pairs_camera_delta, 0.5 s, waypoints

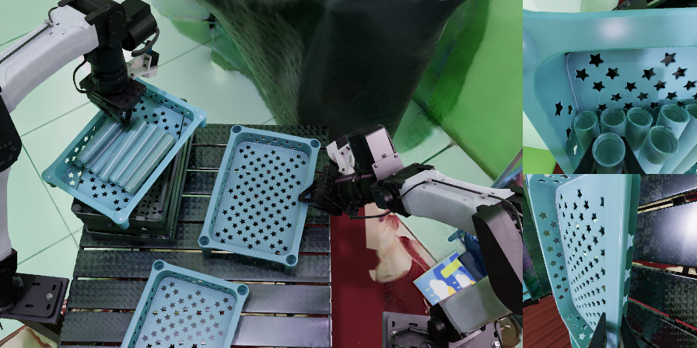R 85 47 1021, -71 18 68, 67 47 57, 11. L -268 -107 1017, -7 57 82, 85 46 -25, 20. Camera 988, 0 -47 -88

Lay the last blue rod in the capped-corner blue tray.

R: position x=+15 y=+24 z=+11 rotation rx=-4.6 ry=+4.4 rz=-1.5 grip=-11 | L: position x=+0 y=-3 z=-2 rotation rx=+0.6 ry=+0.3 rz=-0.1 grip=-20
